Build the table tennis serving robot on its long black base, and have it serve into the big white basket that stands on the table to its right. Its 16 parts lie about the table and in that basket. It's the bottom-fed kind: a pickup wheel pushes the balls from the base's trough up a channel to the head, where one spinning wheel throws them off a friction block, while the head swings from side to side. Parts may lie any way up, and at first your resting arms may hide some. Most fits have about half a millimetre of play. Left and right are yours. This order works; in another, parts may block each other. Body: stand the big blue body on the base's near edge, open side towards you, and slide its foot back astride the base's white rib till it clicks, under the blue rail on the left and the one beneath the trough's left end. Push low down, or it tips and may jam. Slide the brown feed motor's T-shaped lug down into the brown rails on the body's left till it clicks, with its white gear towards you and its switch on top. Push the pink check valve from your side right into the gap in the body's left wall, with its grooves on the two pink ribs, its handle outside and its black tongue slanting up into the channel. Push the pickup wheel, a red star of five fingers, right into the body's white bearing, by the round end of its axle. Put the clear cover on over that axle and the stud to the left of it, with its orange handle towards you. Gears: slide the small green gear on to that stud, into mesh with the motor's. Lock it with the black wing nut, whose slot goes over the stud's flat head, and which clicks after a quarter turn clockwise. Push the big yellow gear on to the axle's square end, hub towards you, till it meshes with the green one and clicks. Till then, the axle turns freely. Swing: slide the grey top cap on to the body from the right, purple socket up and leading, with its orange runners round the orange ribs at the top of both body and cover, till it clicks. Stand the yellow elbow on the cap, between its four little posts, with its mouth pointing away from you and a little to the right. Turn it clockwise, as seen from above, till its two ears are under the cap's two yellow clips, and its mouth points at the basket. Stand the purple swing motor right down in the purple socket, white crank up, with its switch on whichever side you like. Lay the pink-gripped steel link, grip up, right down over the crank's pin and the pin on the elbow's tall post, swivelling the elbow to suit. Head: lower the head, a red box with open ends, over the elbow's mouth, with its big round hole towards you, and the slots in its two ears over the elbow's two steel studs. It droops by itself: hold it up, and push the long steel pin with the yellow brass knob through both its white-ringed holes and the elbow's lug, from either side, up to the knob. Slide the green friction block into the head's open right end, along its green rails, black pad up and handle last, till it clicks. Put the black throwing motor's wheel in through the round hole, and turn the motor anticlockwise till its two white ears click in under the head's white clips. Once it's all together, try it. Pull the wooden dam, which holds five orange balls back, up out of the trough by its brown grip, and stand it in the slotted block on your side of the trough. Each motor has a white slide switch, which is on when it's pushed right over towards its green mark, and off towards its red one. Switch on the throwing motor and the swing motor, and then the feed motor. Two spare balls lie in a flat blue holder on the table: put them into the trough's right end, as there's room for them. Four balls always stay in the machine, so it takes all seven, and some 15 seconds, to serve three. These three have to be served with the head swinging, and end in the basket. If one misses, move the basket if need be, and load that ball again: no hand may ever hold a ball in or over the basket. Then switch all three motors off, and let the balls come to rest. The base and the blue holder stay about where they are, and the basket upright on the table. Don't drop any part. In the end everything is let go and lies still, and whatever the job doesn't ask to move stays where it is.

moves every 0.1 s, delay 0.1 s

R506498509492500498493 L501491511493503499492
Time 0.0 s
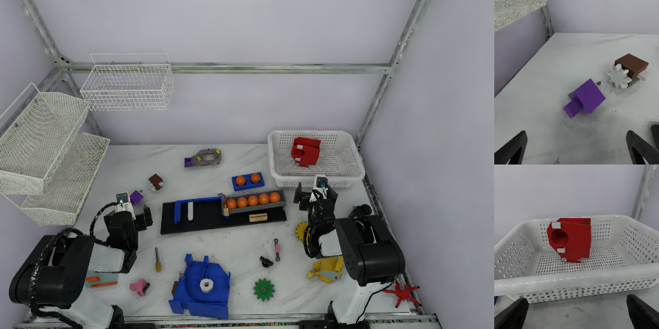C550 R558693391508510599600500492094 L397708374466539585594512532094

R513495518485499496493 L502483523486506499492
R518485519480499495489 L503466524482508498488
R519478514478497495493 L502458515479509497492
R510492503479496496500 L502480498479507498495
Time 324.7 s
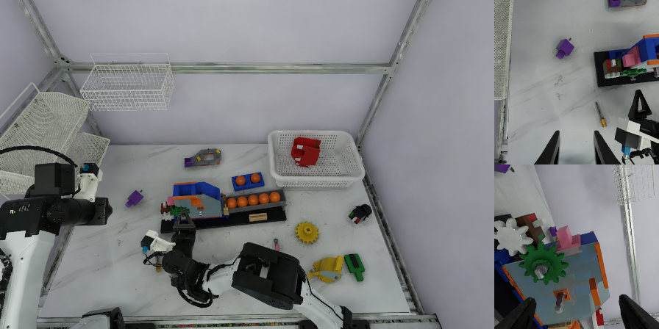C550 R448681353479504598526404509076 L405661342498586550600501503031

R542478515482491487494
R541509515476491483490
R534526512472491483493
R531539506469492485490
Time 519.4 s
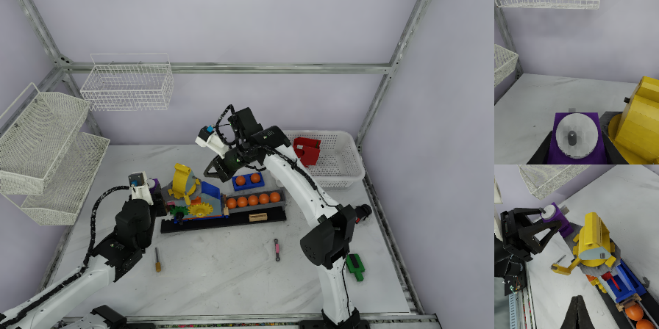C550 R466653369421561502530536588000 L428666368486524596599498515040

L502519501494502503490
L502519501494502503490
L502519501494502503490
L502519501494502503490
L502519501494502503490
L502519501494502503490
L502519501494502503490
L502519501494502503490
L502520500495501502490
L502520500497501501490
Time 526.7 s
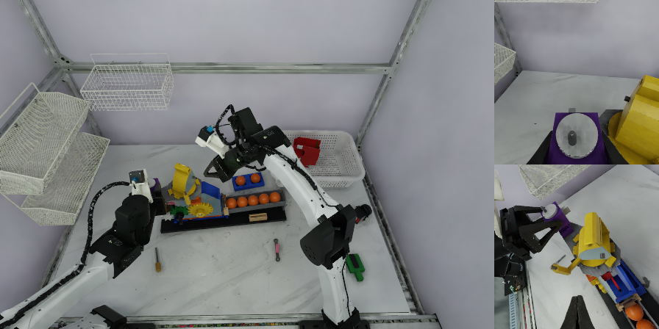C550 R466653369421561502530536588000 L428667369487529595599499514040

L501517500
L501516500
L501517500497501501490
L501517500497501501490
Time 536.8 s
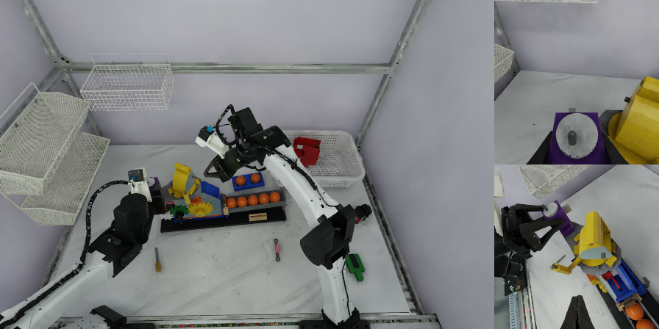C550 R466653369421561502530536588000 L428666370488529595599498513040

L502498501
L502498501
L502498501
L502498501
L502498501
L502498501
L502498501
L502497501
L502498501
L501498501
L502498501
L502498501
L502498501
L502498501
L502498501
L502497501
L502498501
L502498501
L502498501
L502498501
L501498501
L502498501
L502498501
L502498501
L502498501
L502498501
L502498501
L502498501
L501498501
L502498501
L502498501
L502498501
L502498501
L502498501
L501498501
L502498501
L502498501
L502498501
L502498501
L502498501
L502498501
L502498501
L502498501
L502498501
L502498501
L502498501
L502498501
L502498501
L502498501
L502498501
L501498501
L502498501
L502498501
L502498501
L502501501
L502504501
L502505500
L502508500
L502510500500501501490
L502512500
L502511500
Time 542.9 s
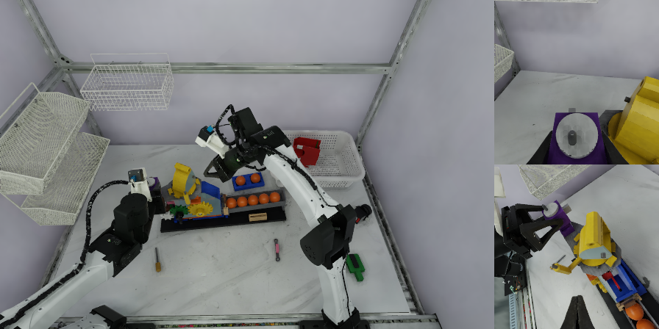C550 R466653369421561502530536588000 L428666370488529595599498513040

L502511501
L502511501
L502511500
L502510500
L502510500
L502511500
L502511500
L502510500
L502511500
L502511500
L502511501
L502511500
L502512500
L502512500498501502490
L502514501498501502490
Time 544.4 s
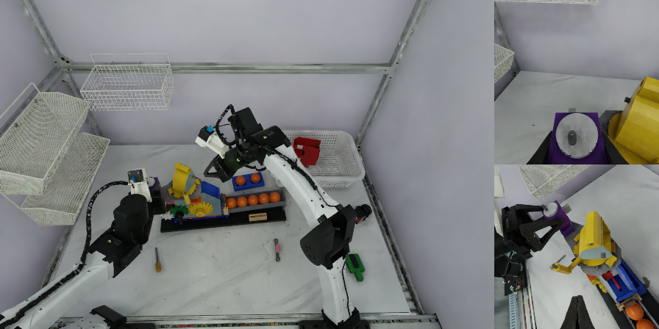C550 R466653369421561502530536588000 L428666370488528595599497513040

L502515501497501502490
L502515500497501502490
L502515500498501502490
L502516500497501502490
L502517500497501502490
L502517500497501502490
L502517500497501502490
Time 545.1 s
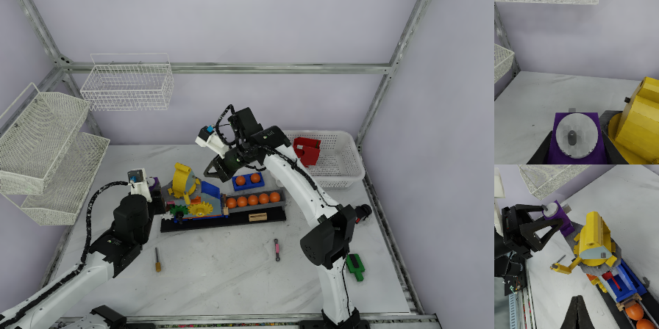C550 R466653369421561502530536588000 L428666370488528595599497513040

L502517500497501502490
L502517500497501502490
L502517500497501502490
L502517500497501502490
L502517500497501502490
L502516500497501502490
L502517500497501502490
L502517500496501502490
L502517500496501502490
L502517500496501502490
L502517500496501502490
L502514500497501502490
L501512500497501502490
L501509500497501502490
L501507501497501502490
L501504501497501502490
L501502501497501502490
L501500501497501502490
L501500501498501502490
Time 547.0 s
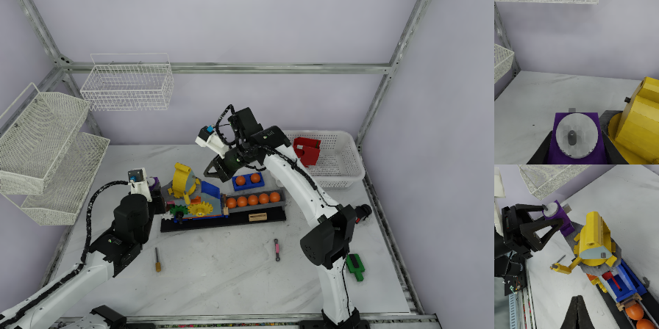C550 R466653369421561502530536588000 L428666370488529595599498513040

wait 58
L501504501
L501506501
L501509500
L501512500500502502490
L501512500
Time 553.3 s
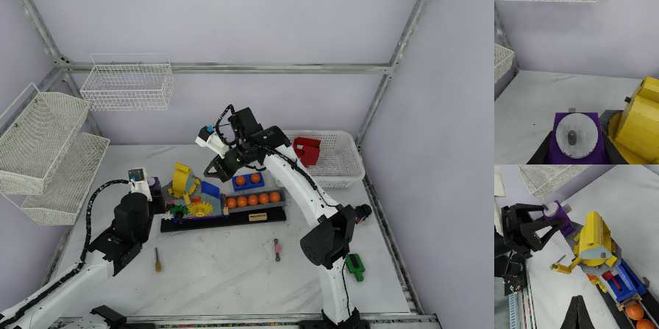C550 R466653369421561502530536588000 L428666370488529595599498513040

L501512500
L501512500
L501512500
L501512500
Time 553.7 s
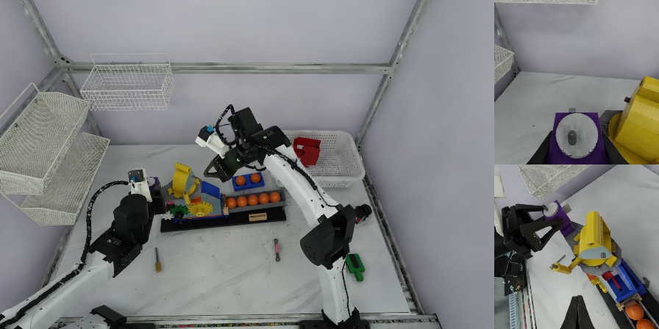C550 R466653369421561502530536588000 L428666370488528595599498513040

L501512500
L501512500
L501512500
L501512500
L501512500
L501512500
L501512500
L501512500
L501513501
L501514501
L501515501497501501490
L501516501497501501490
L501516500497501501490
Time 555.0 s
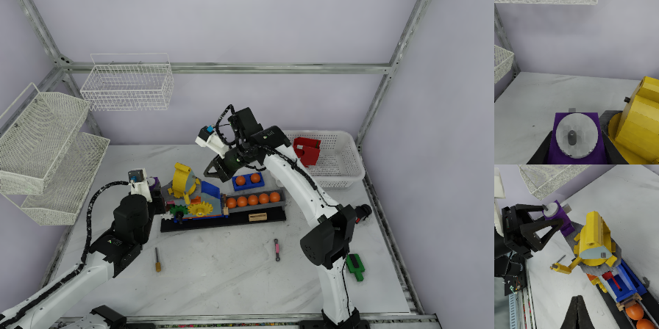C550 R466653369421561502530536588000 L428666370488528595599498513040

L501516500497501501490
L501516500497501501490
L501518500497501501490
L501517500497501501490
L501517500497501501490
L501517500496501501490
L501517500496501501490
L501517500496501501490
L501517500496501501490
L501517500496501501490
L501517500496501501490
L501517500496501501490
L500517500496501501490
L501517500496501501490
L501517500496501501490
L501517500496501501490
L500520500498500501490
L500522500500500500490
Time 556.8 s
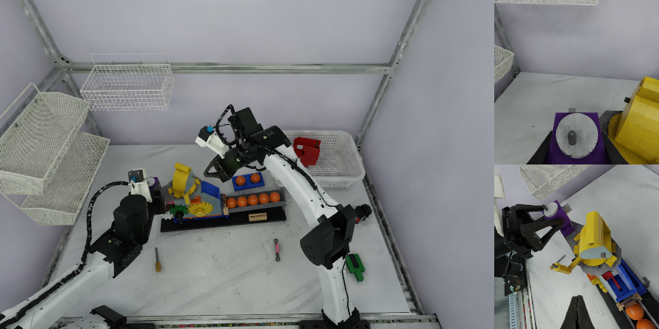C550 R466653369421561502530536588000 L428666370488527595599498513040

L500522500
L500521500
L501521500496501502490
L501522500495501502490
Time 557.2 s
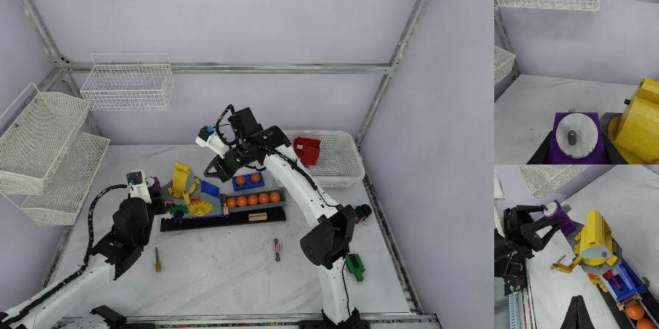C550 R466653369421561502530536588000 L428666370488523596599495514040

L501522500495501502490
L501522500495501502490
L501522500495501502490
L501522500495501502490
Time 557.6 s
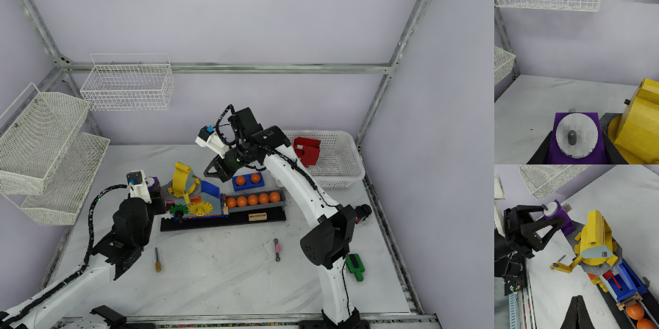C550 R466653369421561502530536588000 L428666370488523597599495514040

L501522500495501502490
L501522500495501502490
L501522499495501502490
L501522499494501502490
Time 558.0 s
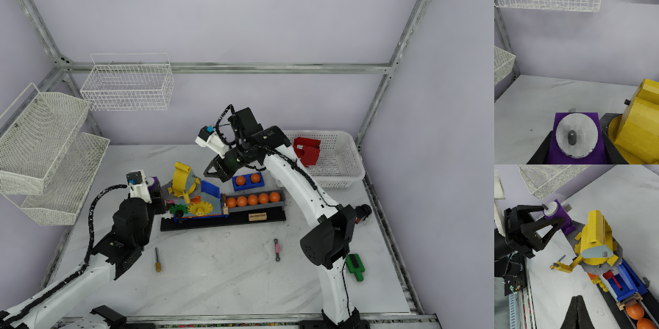C550 R466653369421561502530536588000 L428666370488523597599495514040

L502522499494501502490
L500500500500500500490
hold
hold
L501504501
L500503501
L500501500
L500500500500500500490
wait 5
L500499501498501501490
L501499502497502502490
L501498503495503503490
L502498503494504503490
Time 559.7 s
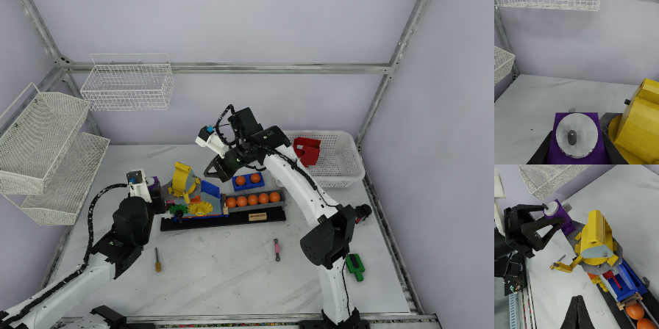C550 R466653369421561502530536588000 L428666370488525596599496513040

L501498502496503503490
L501498501498502502490
L501498501
L501498501
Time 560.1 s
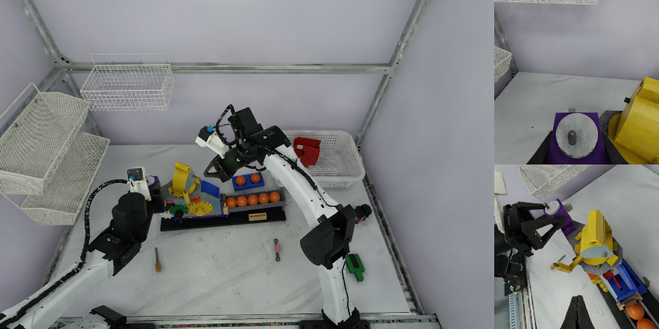C550 R466653369421561502530536588000 L428666371490528595599497512040

L501498501
L501498501
L501498501
L501498501
L501498501
L501498501
L501498501
L501498501
L501498501
L501498501
L501498501
L501498501
L501498501
L501498501
L501498501
L501498501
L501498501
L501498501
L501498501
L501498501
L501498501
L501498501
L501498501
L501498501
L501498501
L501498501
L501498501
L501498501
L501498501
L501498501
L501498501
L501498501
L501498501
L501498501
L501498501
L501498501
L501498501
L501498501
L501498501
L501498501
L501498501
L501498501
L501498501
L501498501
L501498501
L501498501
L501498501
L501498501
L501498501
L501498501
L501498501
L501498501
L501498501
L501498501
L501501501
L501504501
L501505501
L501508501
L501511501
L501512501500501502490
L501512500
L501511500
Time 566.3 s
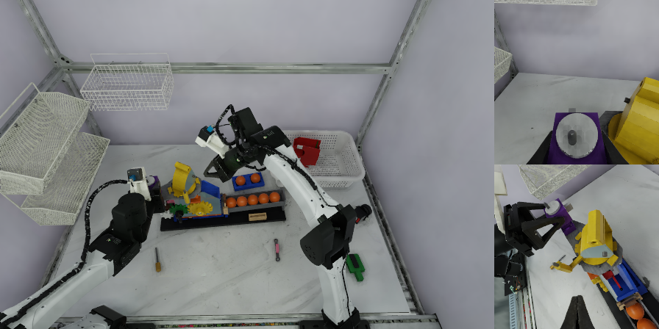C550 R466653369421561502530536588000 L428666371490527596599497511040

L501511500
L501512500498501502490
L501512500
L501512500
L501512500
L501512500
L501512500
L501512500
L501512500
L501512500
L501512500
L501513500498501502490
L501514500498501502490
L501515501497501502490
L501516501497501502490
L501516500497501502490
L501516500497501502490
L501517500497501502490
L501518500497501502490
L501517500497501502490
L501517500496501502490
